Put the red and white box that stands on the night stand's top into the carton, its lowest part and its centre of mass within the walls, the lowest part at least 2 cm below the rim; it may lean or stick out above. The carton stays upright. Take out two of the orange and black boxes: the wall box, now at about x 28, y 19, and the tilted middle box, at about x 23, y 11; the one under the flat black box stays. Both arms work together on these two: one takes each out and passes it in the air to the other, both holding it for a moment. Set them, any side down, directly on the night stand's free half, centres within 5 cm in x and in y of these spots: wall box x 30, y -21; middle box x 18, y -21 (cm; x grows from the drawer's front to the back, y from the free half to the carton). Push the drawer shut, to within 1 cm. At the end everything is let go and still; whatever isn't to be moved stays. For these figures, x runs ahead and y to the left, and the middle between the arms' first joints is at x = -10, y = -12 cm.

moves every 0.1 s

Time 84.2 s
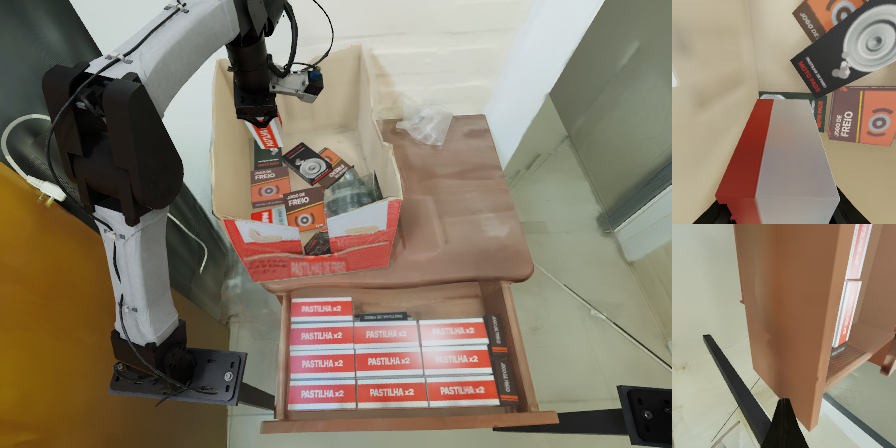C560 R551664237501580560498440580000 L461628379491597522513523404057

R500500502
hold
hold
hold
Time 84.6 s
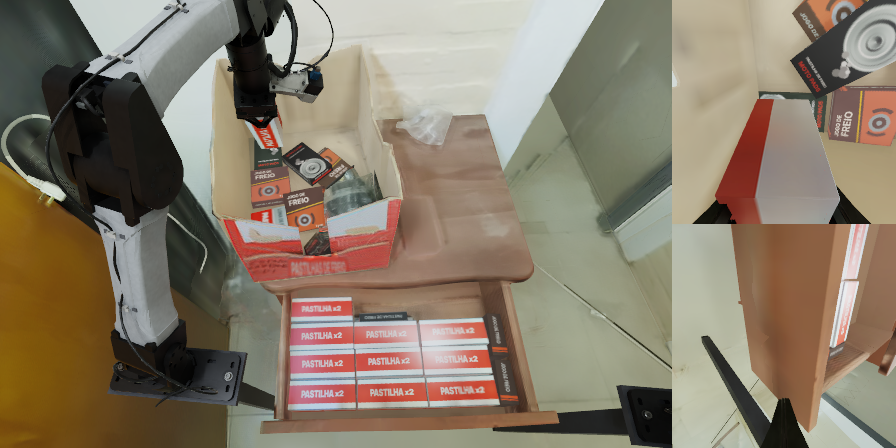C560 R551664237501580560499440580000 L461628379491597522513523404057

R503519507500501499500 L495506503500496501490
R506537513501502497500 L490510505500492503490
R506542521501502497500 L489509504502492502490
R505535525 L491508503503493502490
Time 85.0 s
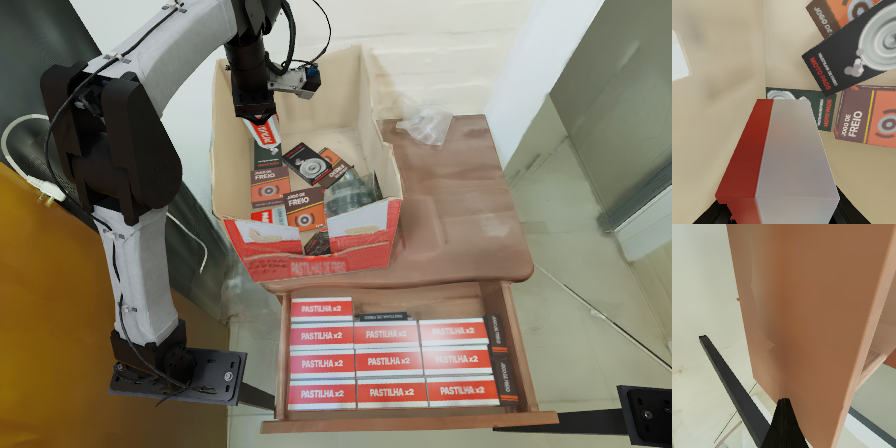C560 R553675243504579561501439579000 L459628382490596526517527405057

R497513523499498500500 L494515498500495501490
R492497521499496502500 L495518494498497502490
R492493522499496502500 L496518495498497501490
R491490522499496502500 L497518495498498501490
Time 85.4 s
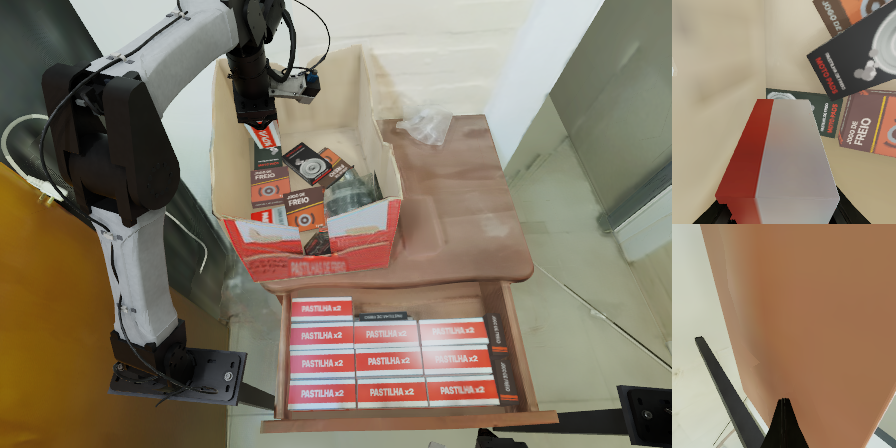C560 R554679250505580560501440580000 L459632382489596526518528406057

R490488530499496502500 L497514495497498501490
R491489541501496502500 L497510495497498501490
R492488550503496501500 L497508495498498501490
R493488553505496500500 L497508496498498501490
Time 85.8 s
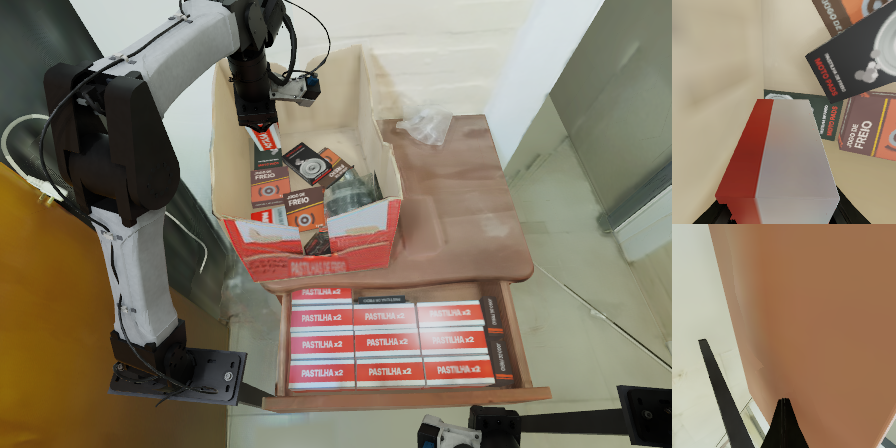C560 R553680261504583556503444583000 L459633382489596526519527406057

R494487553506495500500 L497513498497498502526
R494487552506495500500 L498517501496498502526
R494486549505494500500 L498517501496498502518
R494487548504494499500 L499517501496499501500
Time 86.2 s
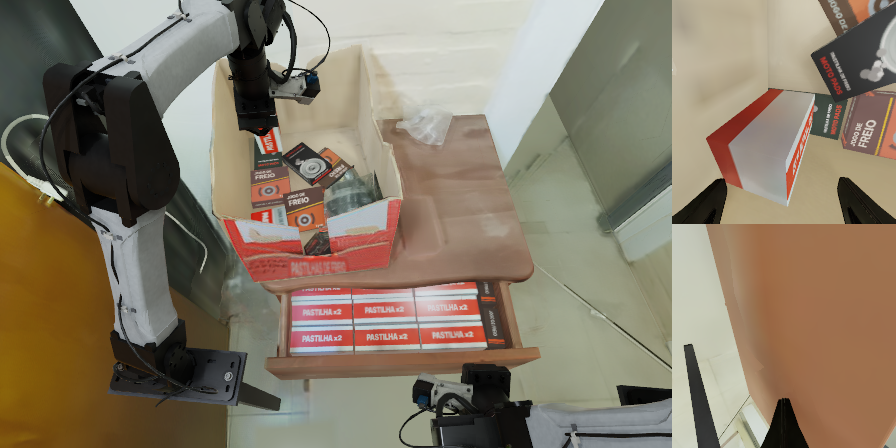C560 R553680276504582557504443582000 L458633383488595527519529406081

R494487548504494499500 L498518500494499501500
R494487549504495499500 L498517500494499501500
R497492549504495497500 L498512499494499501500
R500496548503495496500 L499511496492499502500
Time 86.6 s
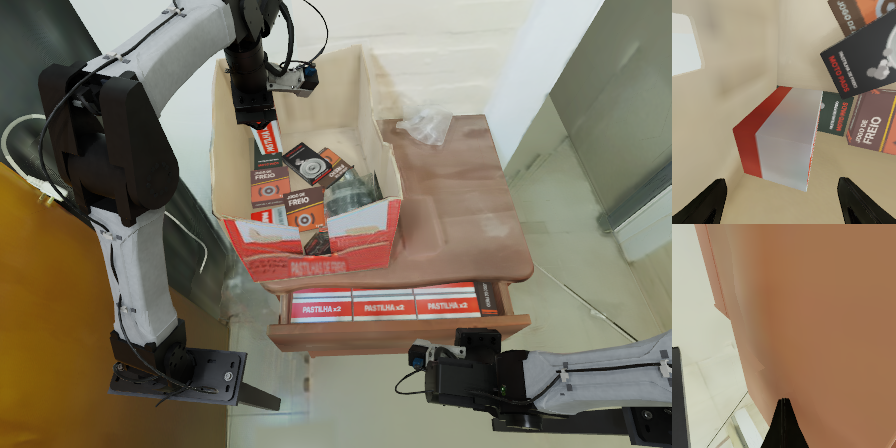C560 R552681290504582557503443582000 L458629384489595529520531407081

R496494546503495497500 L499500495492499502500
R491492544503495498500 L500491497493499502500
R490492536503495499500 L511491480493500498500
R488492530503496500500 L522494463493500495500
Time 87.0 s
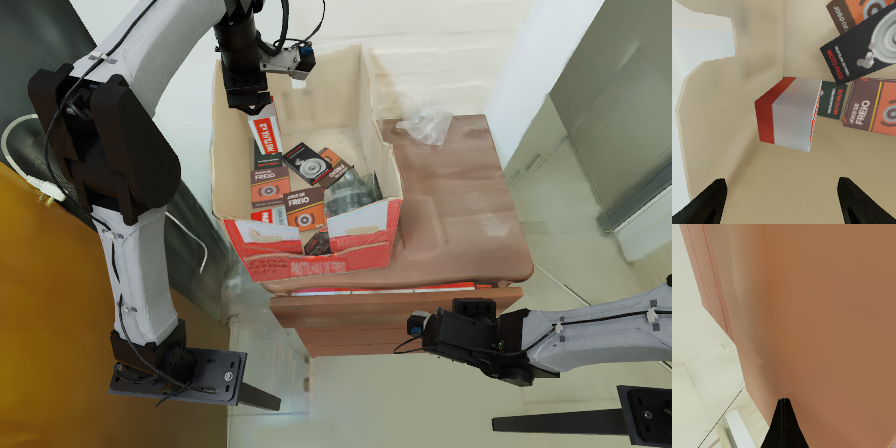C560 R553680303505582557501443582000 L458619382489595529520531407081

R488492526502496501500 L529507441491499490508
R487492525502496501500 L539514425491499486508
R486492519502497502500 L541530422491498484507
R487492514502497502500 L539544423489496484500
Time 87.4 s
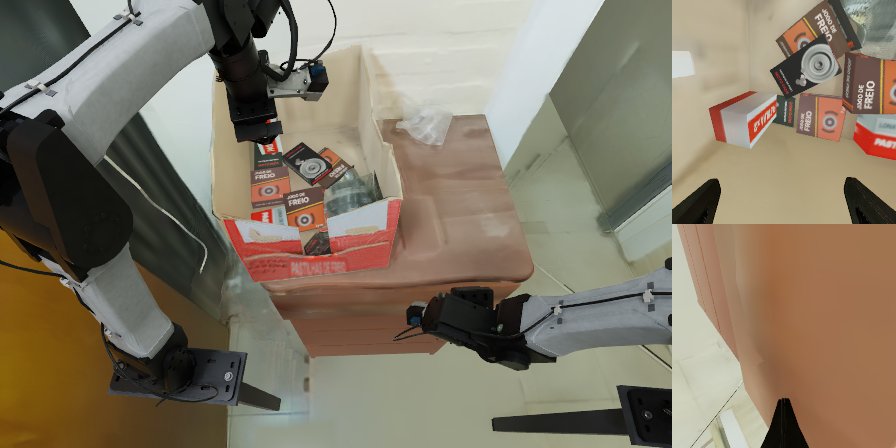C560 R554681307505582557498443582000 L467617361502595531523530407091

R487491512503498503500 L533563428487495487500
R487490511503499503500 L528573433486495489500
R488490511503499504500 L520579452486495494500
R487489511503500504500 L514580468486496497500
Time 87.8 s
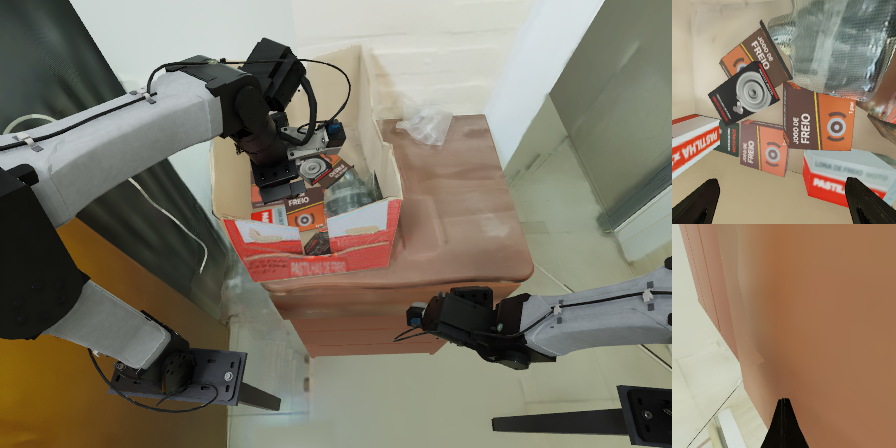C560 R554681307505582556496444583000 L476633347513595530530525408092

R488489510503500504500 L507560479487497499500
R488489511503500504500 L502544479487498502500
R488489511503500504500 L502532481488500502500
R488489511503500504500 L503529483490500502500
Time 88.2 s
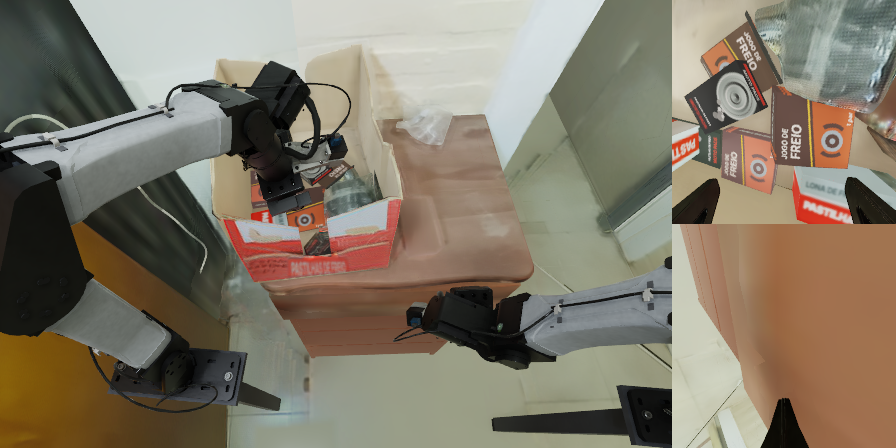C560 R554681307505583556496444583000 L477639346514595528533522408092

R488489510504500504500 L502529483490501502500
R488489510504500504500 L502529483489501502500
R488489510504501504500 L501524486491501502500
R489489510504501504500 L501514491494501501500
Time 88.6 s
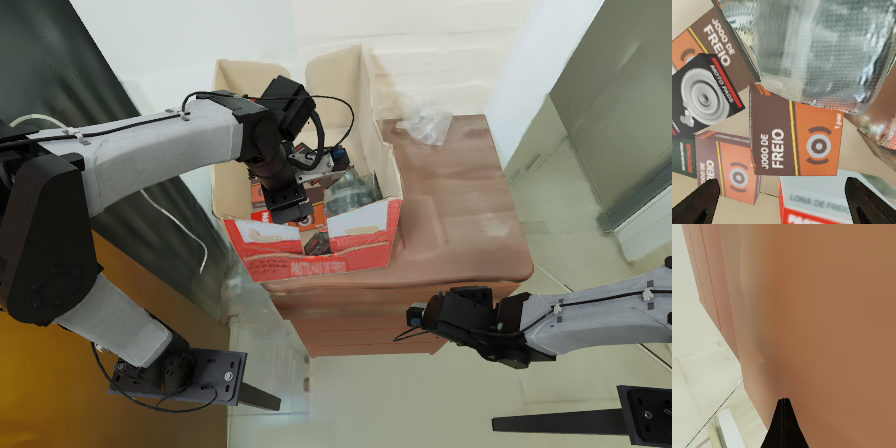C560 R553681307505583556495444583000 L477645342512597521532516407092

R488489510504501504500 L500506495
R489489510504501504500 L500502498
R488489510504501504500 L499501499
R488489510504501504500
